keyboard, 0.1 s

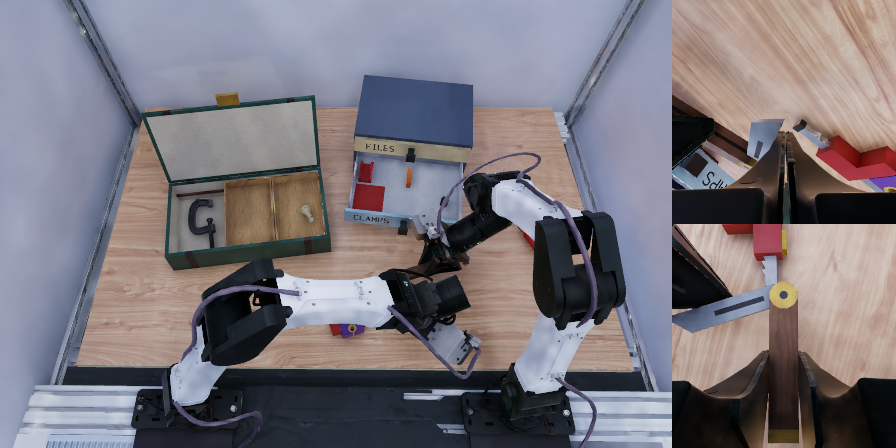R 170 899 442, -76 61 -23, -26 3 96, 20. L 136 915 372, 30 89 33, -58 45 -68, 0. Camera 974, -1 85 52, 100 1 0

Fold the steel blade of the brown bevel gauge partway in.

R> x13 L> d3 r1 w1
